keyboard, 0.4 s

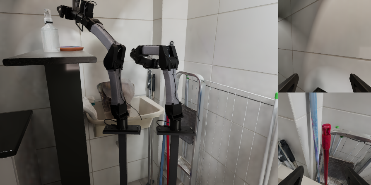R 133 160 1336, 73 28 62, 66 -9 -74, 71. L -444 -194 1198, -76 -37 53, 57 1 82, 92. Camera 476, 0 26 97, 100 0 0

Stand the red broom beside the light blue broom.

esc
